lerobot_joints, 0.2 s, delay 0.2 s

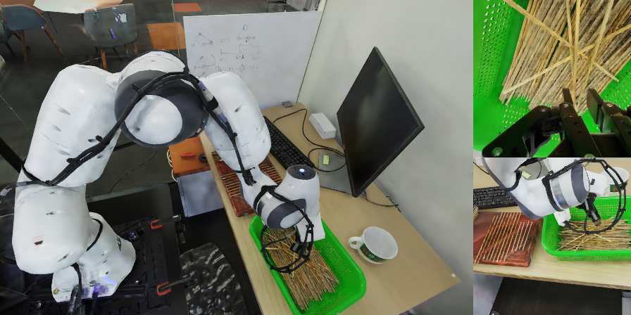R joints 11 35 -22 -122 -17 167 69, 600 -142 114, 16 -28 -95, 87 50 0, 24. Camera 249 -327 875, 25 62 -74, 95 -31 6
{"j1.pos": 10.7, "j2.pos": 35.5, "j3.pos": -21.9, "j4.pos": -122.5, "j5.pos": -17.0, "j6.pos": 167.0, "j7.pos": 68.6, "grip.pos": 27}

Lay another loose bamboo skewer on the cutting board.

{"j1.pos": 10.7, "j2.pos": 35.0, "j3.pos": -21.9, "j4.pos": -123.0, "j5.pos": -17.0, "j6.pos": 167.0, "j7.pos": 68.5, "grip.pos": 27}
